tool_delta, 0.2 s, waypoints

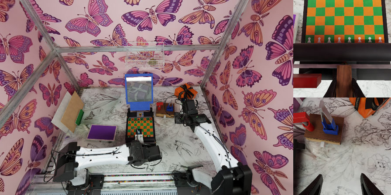R 212 711 413, -1 82 57, 100 0 2, 60. L -42 761 239, -2 85 52, 100 0 3, 22. Camera 888, 0 78 63, 100 1 0

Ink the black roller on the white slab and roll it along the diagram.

R500500500 L498499508501496500489
